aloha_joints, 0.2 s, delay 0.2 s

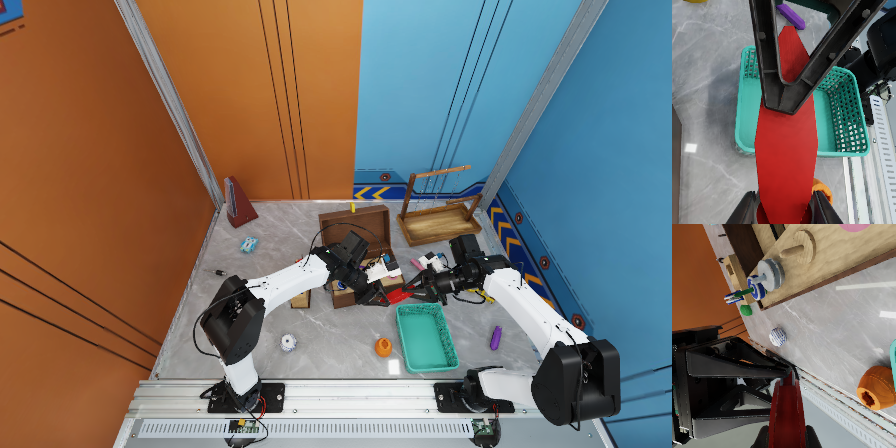R joints 8 74 56 -54 -55 34, 226 -134 179, 5 83 -56, -28 -52 -81, 19. L joints -45 100 76 -34 44 21, 215 -73 155, -22 -75 -62, -93 -3 37, 33. Camera -127 59 879, 65 1 -76, 0 -100 -1
[-0.790, 1.753, 1.324, -0.594, 0.765, 0.374, 0.35, 0.140, 1.292, 0.970, -0.943, -0.954, 0.596, 0.20]

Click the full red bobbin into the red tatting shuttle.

[-0.793, 1.750, 1.322, -0.593, 0.758, 0.375, 0.51, 0.139, 1.286, 0.962, -0.942, -0.952, 0.608, 0.00]
